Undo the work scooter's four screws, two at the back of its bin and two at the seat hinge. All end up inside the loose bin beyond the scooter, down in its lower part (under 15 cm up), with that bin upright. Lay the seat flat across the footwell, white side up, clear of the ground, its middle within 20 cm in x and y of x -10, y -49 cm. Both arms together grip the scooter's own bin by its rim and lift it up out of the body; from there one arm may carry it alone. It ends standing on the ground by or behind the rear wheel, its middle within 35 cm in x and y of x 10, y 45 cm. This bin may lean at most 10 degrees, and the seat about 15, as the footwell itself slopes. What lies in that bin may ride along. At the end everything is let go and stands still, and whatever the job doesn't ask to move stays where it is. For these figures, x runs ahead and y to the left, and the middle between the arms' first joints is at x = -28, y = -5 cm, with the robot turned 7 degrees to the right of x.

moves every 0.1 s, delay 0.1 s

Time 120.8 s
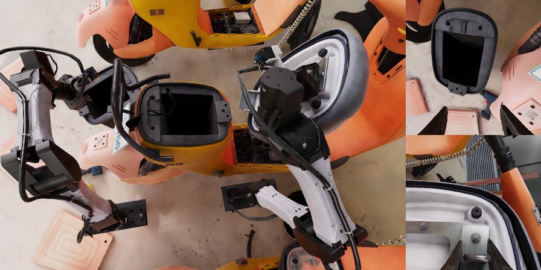C575 R572610322566515574525403497028 L407692336516592535565517426059

R518534505493514495490 L511477473500499494500
R515531505493512495490 L508481482501499495500
R515537506493513495490 L508481483502499496500
R516543507493514495490 L510482479501499495500
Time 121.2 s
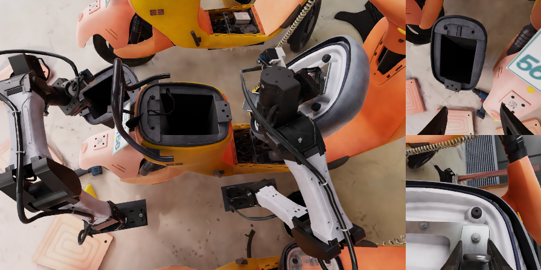C575 R576615323572515568524403497028 L410683328519591537566516427059

R519549507493516496490 L512478473500499494500
R515542506494513496490 L508482482502499496500
R514544504496513497490 L509482482502499496500
R514548502498514498490 L512484478501499495500
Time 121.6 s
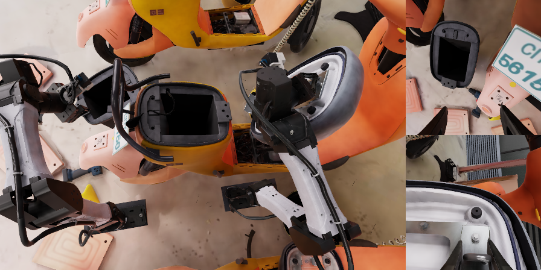C575 R580625324577517561524403497028 L413673320522589539568515428059

R516555500499515499490 L513480474501499495500
R514545499499514499490 L510484482502500496500
R514544498501513500490 L511485483502500496500
R514546495504513501490 L514487479500500495500
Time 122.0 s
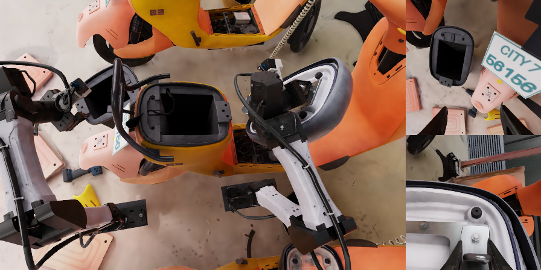C575 R582636325580520556529404493028 L417665311524587542569516429059

R516553493505514502490 L517484475501500495500
R514543492503513501490 L513486483502500496500
R514539491505513502490 L515487483502500495500
R514539490508513503490 L518489480500500494500
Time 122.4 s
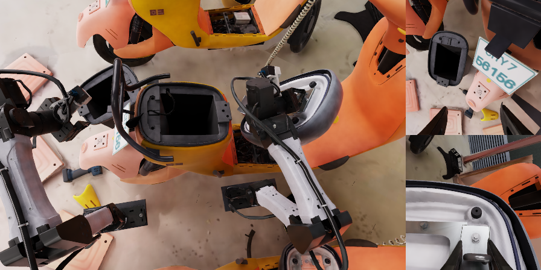C575 R584646324582523553534407487028 L422659304526586545569516430059

R515547489508514504490 L522487476500500494500
R514538490506512502490 L516490485501500496500
R514534490507512503490 L518491485501501496500
R515533489509512503490 L523494483499502494500
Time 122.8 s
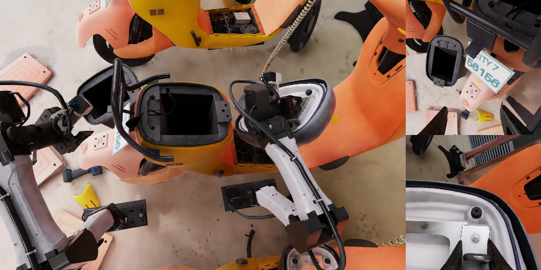C575 R586656323583526550541412478028 L428652295528583548571516431059

R516537488510513504490 L529492478500503494500
R514531488507512502490 L522494486501503495500
R515528488507512503490 L525496487500505494500
R516528488509513504490 L529499487498506493500
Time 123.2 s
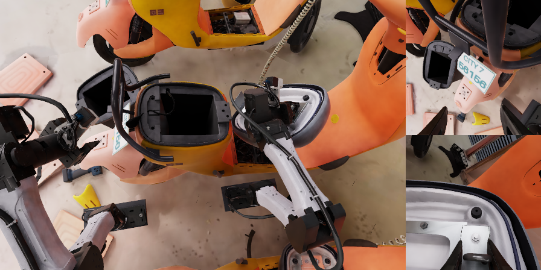C575 R588663322583528548546417470028 L435649287531581550570516430059

R518532487510514505490 L536498483498508493500
R515528488508513503490 L527498487499506494500
R515528488509513504490 L529500489498507493500
R516528488510514505490 L534503490496509492500
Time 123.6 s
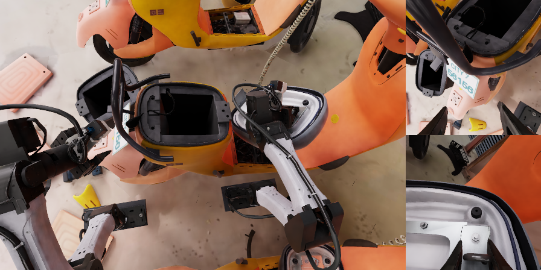C575 R590668321584531545550423461028 L445646281538579549565515426059

R518531487512515506490 L540503488496512491500
R515526488509513504490 L528502493496508493500
R515526488510514505490 L530503498496509493500
R516527488512515507490 L536506502496512492500
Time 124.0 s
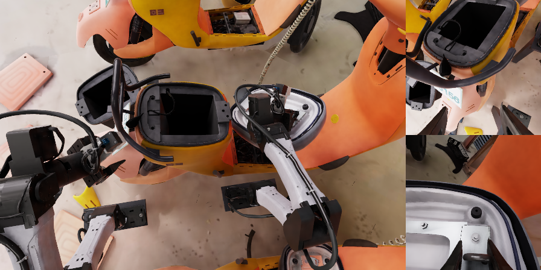C575 R592673319584534542553430452028 L455646276548576544557511419059

R517529487513516507490 L539507503496514492500
R517530486513516508490 L541508506495513492500
R516530486514516508490 L542509511496514492500
R516530486515517509490 L544511514494514492500
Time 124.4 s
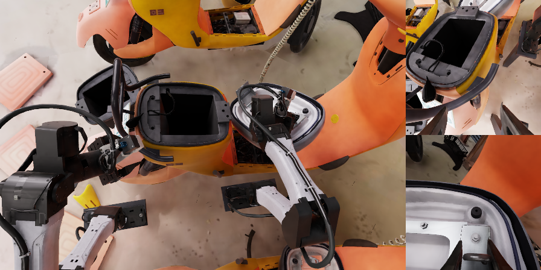C575 R596678318584539538554440441028 L469646276561571536542509410059

R515530485515517509490 L544514516493513493500
R515531485515517509490 L545518518493513493500
R514531484516518509490 L544519518493512494500
R511525486513516507490 L531516511493509496500
